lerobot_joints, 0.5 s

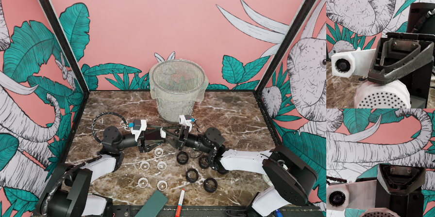R joints 45 90 38 61 -30 94, 254 60 265, 27 95 13, 2 12 -99, 43. L joints -19 77 25 63 65 -9, 251 82 253, 17 -98 8, -99 -17 1, 60. Camera -141 64 890, 64 0 -77, 1 -100 0
{"right_j1.pos": 45.3, "right_j2.pos": 90.3, "right_j3.pos": 37.8, "right_j4.pos": 60.7, "right_j5.pos": -29.7, "right_j6.pos": 94.2, "right_grip.pos": 47, "left_j1.pos": -18.7, "left_j2.pos": 76.8, "left_j3.pos": 24.5, "left_j4.pos": 62.8, "left_j5.pos": 65.0, "left_j6.pos": -9.4, "left_grip.pos": 66}

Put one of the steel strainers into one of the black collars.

{"right_j1.pos": 36.6, "right_j2.pos": 78.1, "right_j3.pos": 30.0, "right_j4.pos": 46.0, "right_j5.pos": -36.2, "right_j6.pos": 81.7, "right_grip.pos": 0, "left_j1.pos": -8.3, "left_j2.pos": 69.7, "left_j3.pos": 19.8, "left_j4.pos": 58.6, "left_j5.pos": 73.6, "left_j6.pos": -8.6, "left_grip.pos": 66}
